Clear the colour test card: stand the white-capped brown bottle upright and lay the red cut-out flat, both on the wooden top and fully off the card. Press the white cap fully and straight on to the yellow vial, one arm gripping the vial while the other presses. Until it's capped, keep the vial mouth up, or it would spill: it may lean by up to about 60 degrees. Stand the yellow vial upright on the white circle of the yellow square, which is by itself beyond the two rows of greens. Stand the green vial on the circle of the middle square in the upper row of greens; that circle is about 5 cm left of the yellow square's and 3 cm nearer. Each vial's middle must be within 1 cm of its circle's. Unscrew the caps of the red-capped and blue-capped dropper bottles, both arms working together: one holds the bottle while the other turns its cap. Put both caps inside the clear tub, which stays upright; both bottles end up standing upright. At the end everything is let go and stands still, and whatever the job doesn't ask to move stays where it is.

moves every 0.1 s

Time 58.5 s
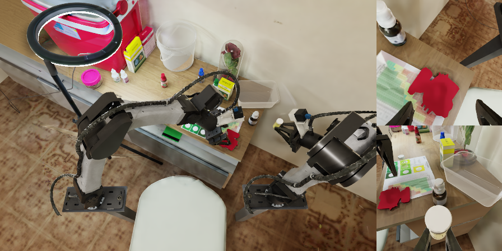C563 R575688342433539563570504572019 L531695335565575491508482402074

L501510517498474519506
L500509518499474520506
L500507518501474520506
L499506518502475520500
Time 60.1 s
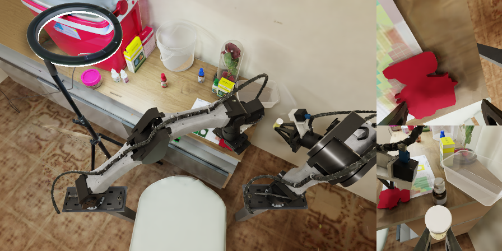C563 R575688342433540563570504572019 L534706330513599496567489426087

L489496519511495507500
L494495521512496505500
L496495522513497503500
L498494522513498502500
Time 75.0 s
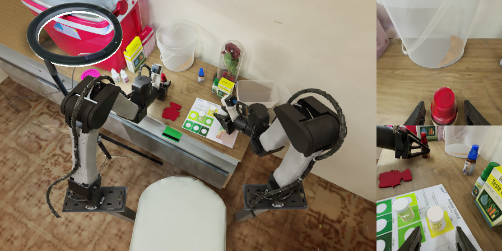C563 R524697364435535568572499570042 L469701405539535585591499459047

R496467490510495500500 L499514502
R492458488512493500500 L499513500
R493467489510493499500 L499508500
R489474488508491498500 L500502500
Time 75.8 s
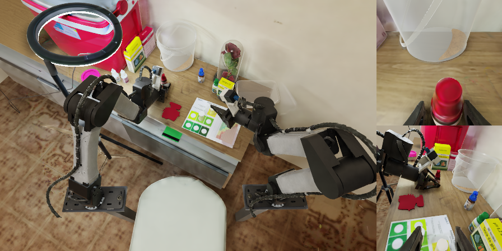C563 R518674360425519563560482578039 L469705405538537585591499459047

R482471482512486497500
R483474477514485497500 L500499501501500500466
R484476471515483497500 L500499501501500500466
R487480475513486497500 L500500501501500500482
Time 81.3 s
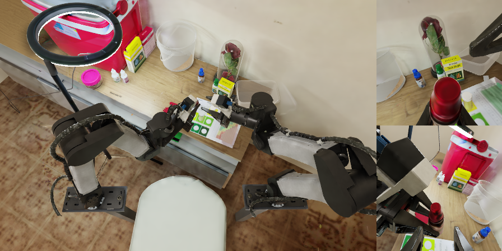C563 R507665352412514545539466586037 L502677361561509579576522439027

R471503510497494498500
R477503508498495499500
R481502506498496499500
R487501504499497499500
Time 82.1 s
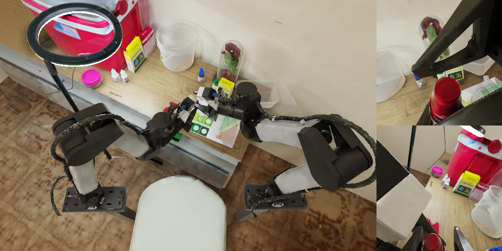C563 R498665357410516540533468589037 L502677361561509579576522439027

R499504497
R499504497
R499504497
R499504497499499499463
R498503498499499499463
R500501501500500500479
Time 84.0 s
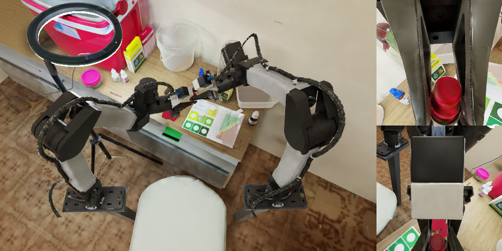C563 R496666359411543483468469589022 L501678365590528534524534409027

R509496474495478497490 L508502474497528508490
R510490473494486500490 L508501474497521504490
R510488473494492501490 L508501474498516500490
R507485480494496502490 L506500481498510500490
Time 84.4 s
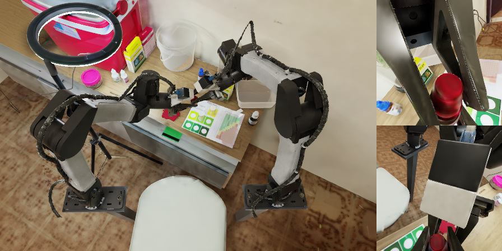C563 R498666355416545469454471584022 L503678362593532518507534406027

R504482486496498502490 L503500488498507500490
R504482489496499502490 L502500490498505500490
R504479490497500503490 L501500493498503500490
R504479491498500503490 L501500495
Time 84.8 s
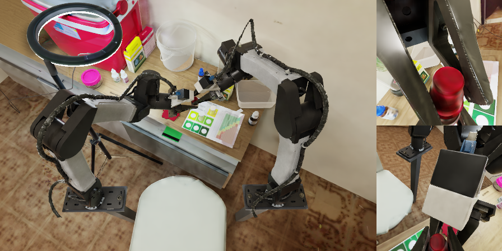C563 R498665353417545467452473584022 L503678360594532514503533405027

R504481493498500503490 L500500496
R503482494499500504490 L500499497
R503484494498500503490 L500497499
R504487492497500503490 L499496502
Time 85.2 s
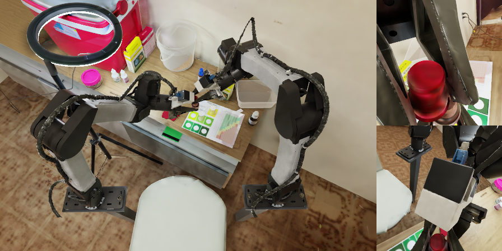C563 R498663353417545467452472583022 L503679358594533511500530405027

R504487493497501503490 L499496503
R503488493497500502490 L499497503
R502492494497500502490 L499497503
R501497496497500501490 L499497503
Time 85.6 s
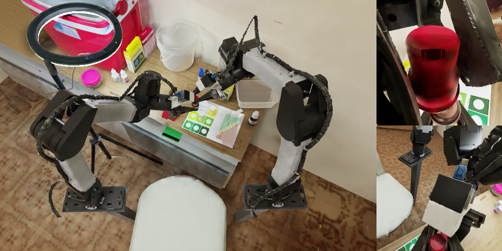C563 R498660351416543466452472583022 L503679358594533511501531405027

L499498503
L499499503
R501502501 L499500502
R501502501
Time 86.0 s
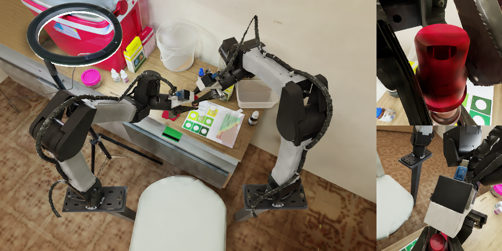C563 R498659351416542466452472583022 L503678359594533513502532405027

R501502501
R500502501
R500502500
R500502500
R500502500
R500502500
R512498506500505499490 L491505511498494498490
R524494511501511499490 L483509522496488497490
R534496514499518498490 L476513532495483496490
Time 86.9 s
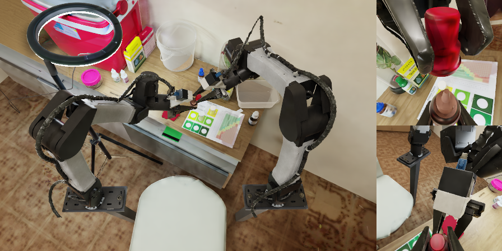C563 R503659353414542471458474587022 L501679361593531518508530405027

R536498514498521497490 L472516540494480496490
R533504514496523496490 L471520541493479496490
R530509516494523494490 L472523540491479496490
R529514517492524493490 L472522539491479495490
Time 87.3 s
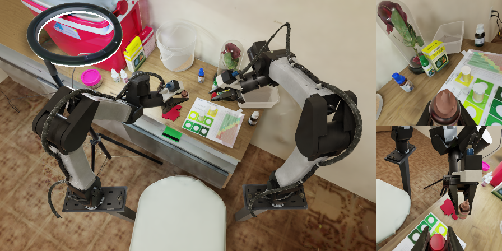C563 R514660354410542489479480596022 L493682372589529534528524407027

R528514519492525493490 L471521540492479495490
R527514519492525492490 L470521540492479495490
R526513521492525492490 L470521540492478495490
R526513522493526492490 L470520540493478495490
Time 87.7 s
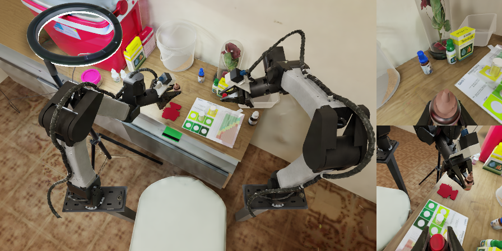C563 R523663357412547505501491600022 L485688383582529550548515413027

R526514522492526492490 L470519541493478495490
R526514522492527492490 L470517543494478495490
R526513524493527492490 L469516545494478495490
R526514524493527492490 L470519544494478495490
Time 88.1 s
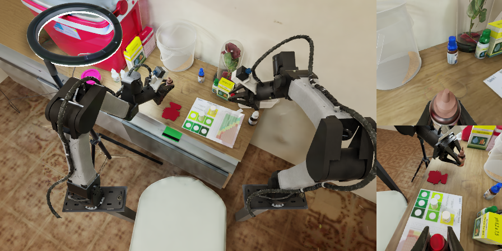C563 R531668360418554520525501597022 L477693394571531564565507424027

R526513524493527492490 L470523542493479496490
R526513525493528492490 L476528532493483497490
R526512525493528492490 L482531523493487499490
R525512526493529492490 L488528514494492500490
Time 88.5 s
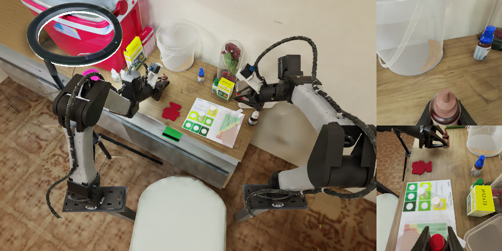C563 R538672363428561533547509588022 L471699402561534571576500435027

R525512527494529492490 L493523510496495501490
R525512527494529492490 L495515508498497501490
R525511527494529492490 L495511507
R524510528495529492490 L496510506
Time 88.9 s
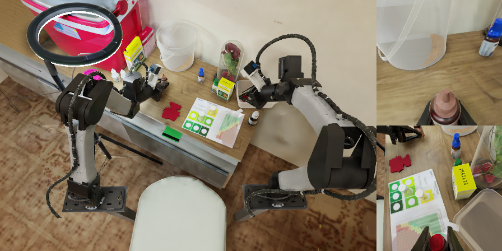C563 R544676367441570541568514572022 L471702403560536572577499436027

R523510528495530492490 L496510506
R523511528495530491490 L496510506
R521512528494530491490 L496510506
R519512529494529491490 L496509505499499500522
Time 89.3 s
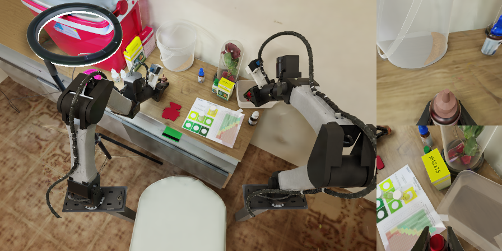C563 R550681371458578546585516550022 L470704404559537572578499437029

R518510532495529492490 L497505503500499500522
R517505534497529492490 L499501502500500500517
R517503534497530491490
R514503532497528492490 L494489492501499500500
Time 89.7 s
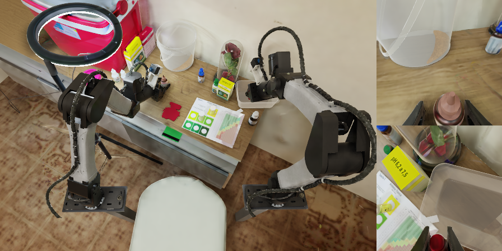C563 R554685376475585546595514527022 L469704405559536572578499438048

R513503529497526492490 L488479482502498499500
R512504525498523493490 L483471475503497499500
R511506523497521492490 L485455476506497498500
R510509522497520492490 L490445480508497498500
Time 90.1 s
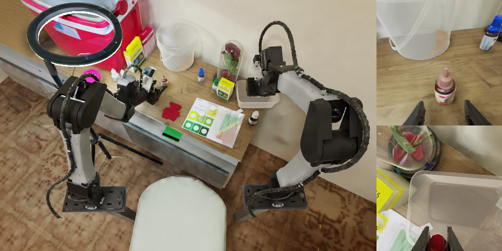C563 R556688380488590543599510507022 L465698398557536574580499440048

R509510522497519492490 L494447479507497498500
R509518519495517492490 L507456485504498499500
R508525517493515492490 L521466490
R506522515495512493490 L524480493
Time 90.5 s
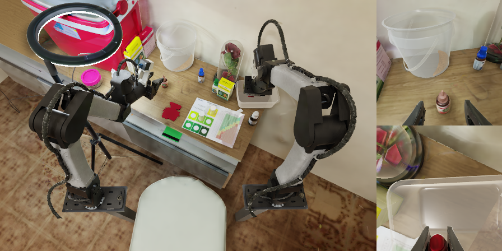C563 R558695383497594534600506493022 L466684396556528578581502441048

R505522512496508493490 L531486498496500501500
R504520511497505494490 L532487502497499500500
R503516513499503494490 L537488506497499500500
R502513513500502495490 L542494507497499500500
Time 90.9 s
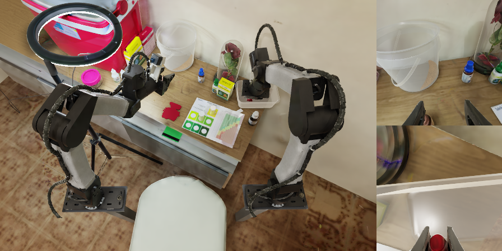C563 R558703383500597526599503489022 L478677397557527577580502440048

R502506512502502495514 L542507508495499501500
R502501513504502496513 L540519507493499502500
R501499514504502496511 L538525507493498502500
R501499513504502496500 L538524507494498502500
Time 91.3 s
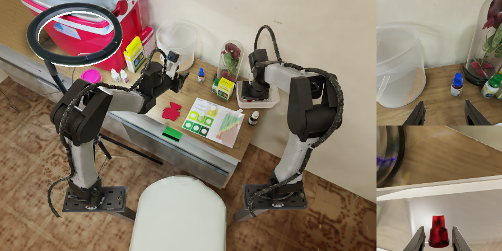C563 R558704382500597525599503489034 L492680400557529577580500440048

R501499513504502496500 L538524507496499502500
R502499513504502496500 L537525506496499501500
R501484512508501497500 L524519503497499501500
R501469510512501499500 L512513499497499501500
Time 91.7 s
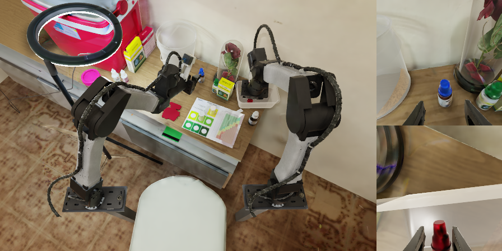C563 R559704384503596527599500488034 L502687402557531576580500440048

R500455508515501501500 L503505497
R500455506515500502500 L502501498
R497453501517497502500 L502501498
R493458495517495503500 L502501497
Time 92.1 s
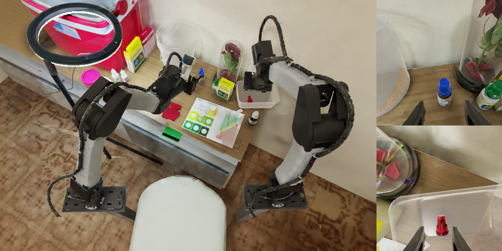C563 R558690386502591540599504488034 L502687402557532576580499441048

R493466492515494502500 L502501498
R487468491517489503500 L502501498
R482471490520485503500 L502500498
R476477485521480503500 L502499498
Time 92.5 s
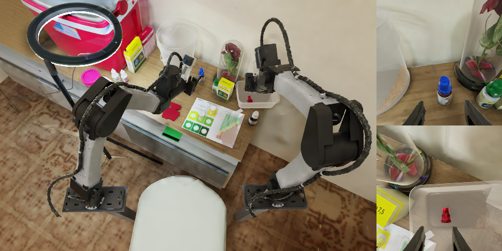C563 R555683382497585553600506497034 L502688402556533576581499441048

R472478485522478504500 L502498499
R470478488523477504500 L501498499
R469478489524476504500 L500497500
R468478488525475504500 L500497500
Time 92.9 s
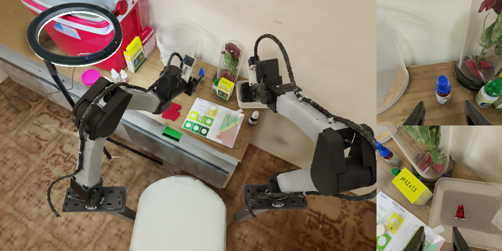C563 R548680375483575564598506518034 L503688402556533576580499441048

R468477487525475504500 L500497500
R468476487525475505500 L500497500
R467475486526475505500 L500497500
R467475485526475505500 L500497500
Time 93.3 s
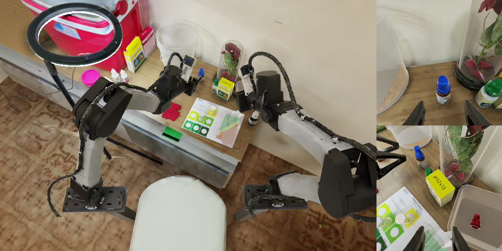C563 R540678370467562571592504540034 L503688402556533576580499441048

R467475483526475505500 L500497500
R467474483526475505500 L500498500
R467474482526475505500 L500498500
R467473481526474505500 L500498500
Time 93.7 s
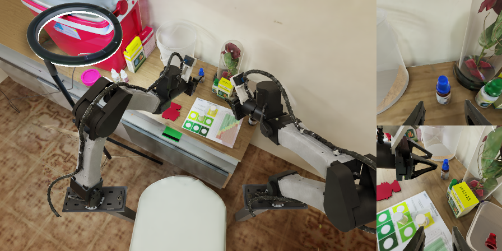C563 R531675365450548572581497559034 L503688402556533576580499441048

R467473479527474505500 L500498500
R468473478527474505500 L500498500
R468473476527474505500 L500498500
R470473476526476505500 L500498500
